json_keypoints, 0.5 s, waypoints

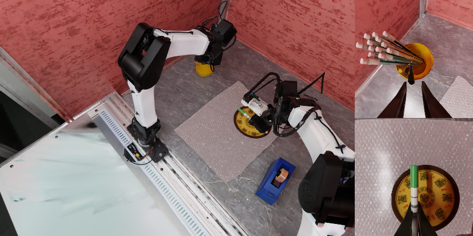R 358 71 49, 0 41 -91, 100 -1 0, 9. L 408 386 138, 46 44 -77, 60 -79 -10, 30. Camera -99 -10 738, 31 37 -87, 75 -66 -2
{"right": {"points": [357.8, 21.6, 158.3, 343.6, 71.1, 49.0, 372.3, 70.9, 49.0]}, "left": {"points": [352.5, 333.0, 230.4, 422.8, 366.7, 135.9, 392.8, 406.1, 140.7]}}

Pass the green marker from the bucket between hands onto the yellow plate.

{"right": {"points": [359.4, 23.3, 133.3, 348.3, 71.0, 23.3, 368.3, 70.9, 23.1]}, "left": {"points": [356.6, 343.4, 221.5, 429.3, 375.9, 128.3, 399.1, 416.0, 132.3]}}
